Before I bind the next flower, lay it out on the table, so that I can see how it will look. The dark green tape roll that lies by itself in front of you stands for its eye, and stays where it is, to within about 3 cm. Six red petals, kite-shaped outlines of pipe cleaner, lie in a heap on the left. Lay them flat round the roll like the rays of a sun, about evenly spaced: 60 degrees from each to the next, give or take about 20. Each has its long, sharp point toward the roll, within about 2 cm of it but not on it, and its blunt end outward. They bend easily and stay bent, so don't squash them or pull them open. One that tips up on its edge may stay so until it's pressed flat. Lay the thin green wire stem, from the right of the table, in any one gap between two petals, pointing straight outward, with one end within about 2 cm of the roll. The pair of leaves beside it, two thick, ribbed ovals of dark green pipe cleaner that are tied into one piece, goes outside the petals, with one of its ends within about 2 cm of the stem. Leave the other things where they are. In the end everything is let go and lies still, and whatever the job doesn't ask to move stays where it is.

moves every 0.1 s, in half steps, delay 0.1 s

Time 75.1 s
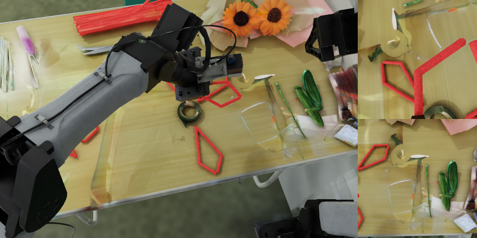C563 R571600340490589545597499524092 L524642345559575529510529405002

L552558506495484506500
L550568502494484508500
L553574505495484506500
L542572509495484506500
L526596506490486512500
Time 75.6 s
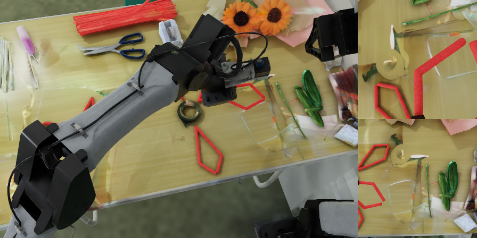C563 R571600340490589545597499524092 L537645344559575532516528405002

L515608507489490517500
L502596510490492515500
L494600508492492516500
L491592505492494516500
L492590504493494515500
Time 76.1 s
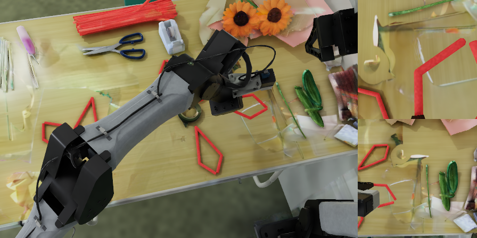C563 R571600340490589545597499524092 L541656343555578529517524404002

L492590501491496514500
L490578502494496513500
L489576501494496513500
L487572503494496513500
L486574501494496513500
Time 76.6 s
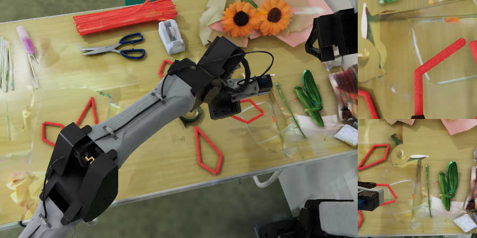C563 R571600340490589545597499524092 L540661343552581527517522404002

L485574503494496513500
L483574502494496513500
L482576500494496513500
L482576500494496513500
L482576500494496513500
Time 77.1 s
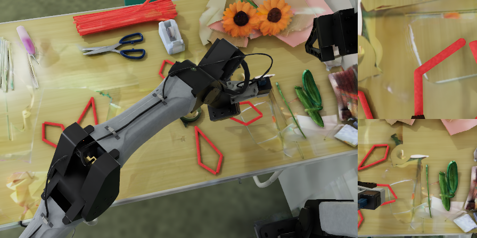C563 R571600340490589545597499524092 L540663343551581527517521404002

L483574499494496513500
L483574499494496513500
L484574497494496513500
L486566499494498511500
L490540500496498507500
L496512502
L499494504
